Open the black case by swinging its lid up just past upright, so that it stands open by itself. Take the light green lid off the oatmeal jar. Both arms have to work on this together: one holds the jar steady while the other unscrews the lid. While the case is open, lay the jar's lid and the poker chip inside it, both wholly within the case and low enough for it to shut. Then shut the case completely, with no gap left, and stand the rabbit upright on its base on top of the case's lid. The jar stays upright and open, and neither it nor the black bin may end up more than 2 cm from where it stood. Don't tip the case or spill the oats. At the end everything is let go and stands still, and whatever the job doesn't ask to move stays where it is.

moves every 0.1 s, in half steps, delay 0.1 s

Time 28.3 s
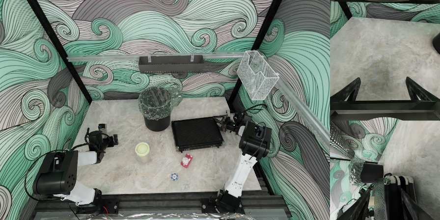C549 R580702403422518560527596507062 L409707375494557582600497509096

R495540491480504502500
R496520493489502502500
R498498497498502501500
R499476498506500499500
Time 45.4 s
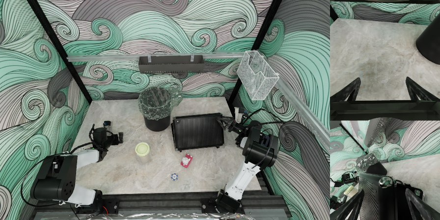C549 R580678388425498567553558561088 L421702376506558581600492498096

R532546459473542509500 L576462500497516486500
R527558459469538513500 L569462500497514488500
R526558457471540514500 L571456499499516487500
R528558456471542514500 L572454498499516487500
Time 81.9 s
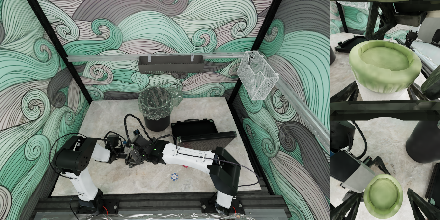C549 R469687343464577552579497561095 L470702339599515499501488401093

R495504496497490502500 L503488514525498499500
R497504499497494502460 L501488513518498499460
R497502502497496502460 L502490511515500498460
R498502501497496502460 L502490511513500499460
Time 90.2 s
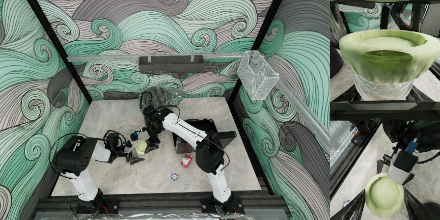C549 R468682341444578472452498588077 L470701342599516503503500400079

R536488514493500500490 L501494495499502498518
R552472526490504503490 L501494495501502497516
R568460535489510502490
R566456527489512502490
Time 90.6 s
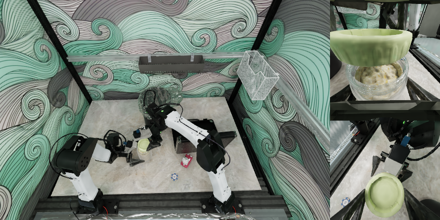C549 R473679347441576473454497589077 L471700341599514501501500400095

R561446522490512503490 L486500499497492502500
R557436518491512505490 L476500498495488503500
R555428524492514507490 L467496498496484505500
R545444511490510503490 L472496504498486504500
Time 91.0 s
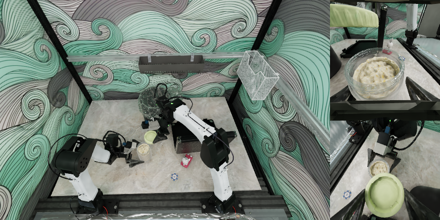C549 R480674354437574477460495592077 L470699340599514502502500400095

R554456513492510502490 L469500502496484505500
R562468515491510501490 L467504498494482506500
R571468524492514502490 L459504496494478506500
R581480529492514502490 L455500494497474506500
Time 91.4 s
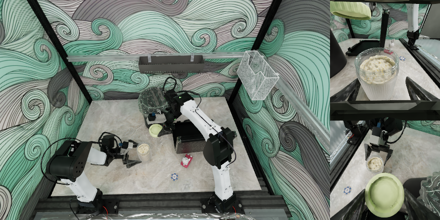C549 R487668360433572481466493594077 L465698339599514508508499400095

R584496526492512502490 L451500491497472506500
R582508518493510500490 L447500489495470507500
R555510499490504499490 L461504497495476507500
R552524493489504497490 L463508496493476508500
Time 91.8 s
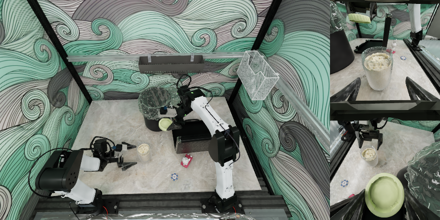C549 R500668369431571488475491596077 L459695337597514519519500402095

R554534494489502497490 L460512491492476509500
R564548500489504497490 L451510487492470509500
R551534501492504498490 L463510491492478507500
R550538503492504498490 L478516494491486505500
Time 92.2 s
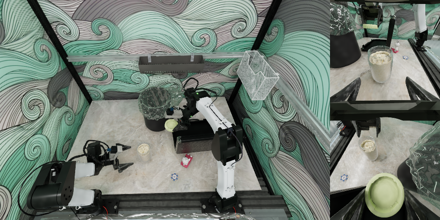C549 R510675372431572489478493597077 L452693335594516530530502405095

R547546501491502496490 L488522500489492504500
R553562500490502494490 L491520501491492505500
R544552496488502495490 L492518502491492505500
R546562499487504494490 L490516503493492504500
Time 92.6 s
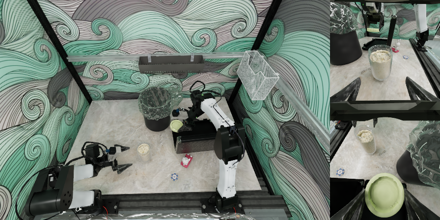C549 R517680374431572491479492597077 L452694334594516530531500405095

R544572500485502490490 L490516503494492506500
R551590501484504488490 L490516503494492506500
R542578497481504488490 L490516503494492506500
R544586496480502486490 L491514505496492505500
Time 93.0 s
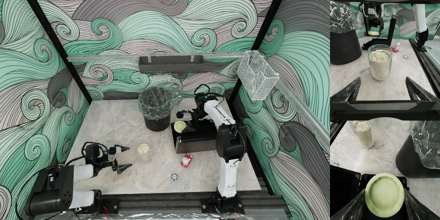C549 R523688377432573493481491598077 L452694334594517530531499405095

R539588496482502485490 L491514505496492505500
R539594491482502485490 L490514506496492505500
R534580487480502486490 L491512508496492505500
R527572487482502489490 L491512508496492505500
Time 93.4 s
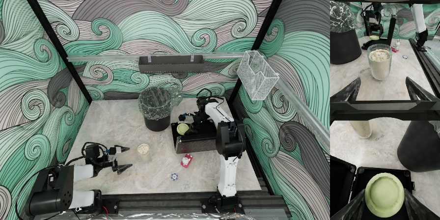C549 R526696378434574492481493598077 L452694334594517530531499405095

R519564485483502491490 L491512508496492505500
R517564481483502491490 L491512508496492505500
R514556480482502492490 L491512508496492505500
R514554480482502492490 L491512508496492505500
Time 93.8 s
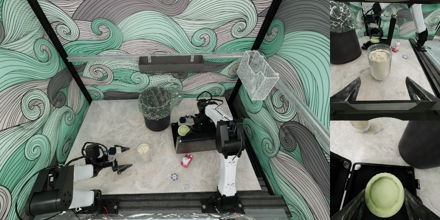C549 R527702379434575493481493598077 L452694334594517530531499405095

R513550479482502492490 L491510505496494505500
R514552476482502492490 L495508503498496504500
R514552476482502492490 L498506501
R514552476482502492490
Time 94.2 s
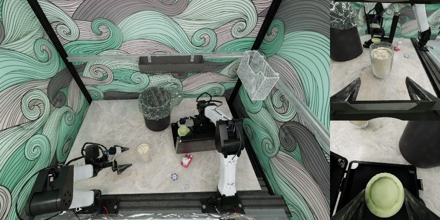C549 R527705380434575493481492598077 L451695334593519532533498406095

R514552476482502492490
R513546474480502493490
R513540474480502493490
R513536474480502493490
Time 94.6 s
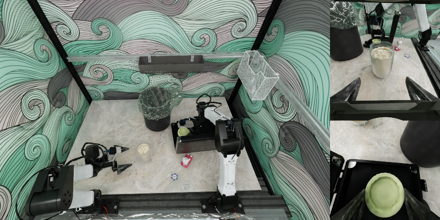C549 R527708380434575493481492598077 L451696335592519533534498406095

R513534474480502493490
R515532473479502491490
R514532471479502491490
R514532471479502491490
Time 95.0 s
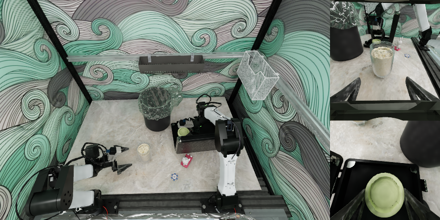C549 R527708380435575494480491598077 L451696335592519533534498406095

R514532471479502491490
R514532471480502493490
R514532471480502493490
R514532471480502493490
R512530472479502491490
R512530472477502492490
R512526472480502493490
R511520475483502494490
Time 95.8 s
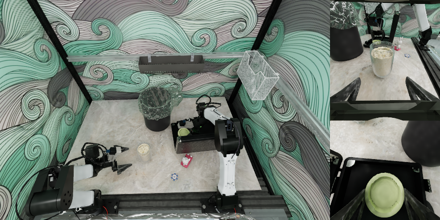C549 R528709380435576492480493598077 L451696335592519533534499406095

R510516478484502496490
R510516478484502496490
R509516476484502496490
R508516477484502496490
R508516477484502496490
R508516477484502496490
R508516477484502496490
R508516477484502496490
R507514480485502495490
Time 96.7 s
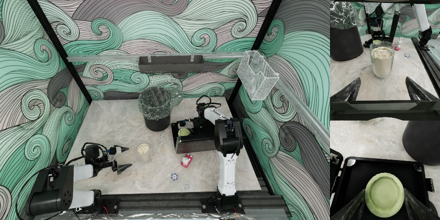C549 R528710379435576491481495598077 L451696335592519533534499406095

R505510485488502495490
R504506491494500497490
R501502495
hold
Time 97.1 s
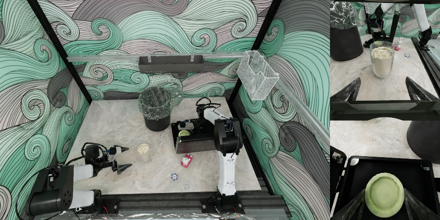C549 R529712377437576488481499598077 L451696335592519533534499406095

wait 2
R501506497
R502512499
R500516500
R500514500
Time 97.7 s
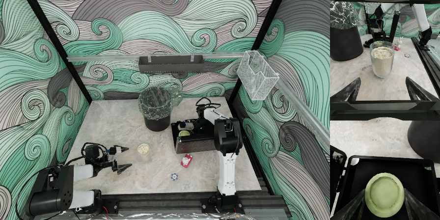C549 R529712377437576487481501598077 L451696335592519533534499406095

R500510500
R499504503502502499516
R500502504503502501516
R500502504503502501514
